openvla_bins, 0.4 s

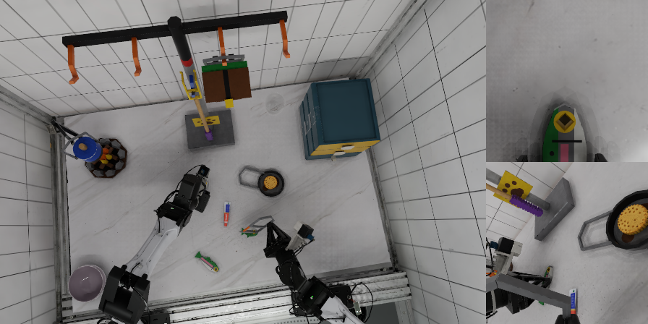R 87 200 1006, -37 -78 51, 64 18 75, 4. L -150 100 1146, 18 -21 96, 91 42 -8, 41. Camera 1164, 0 -19 -98

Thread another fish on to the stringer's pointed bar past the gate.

128 128 128 128 128 128 0 128 128 128 128 128 128 113
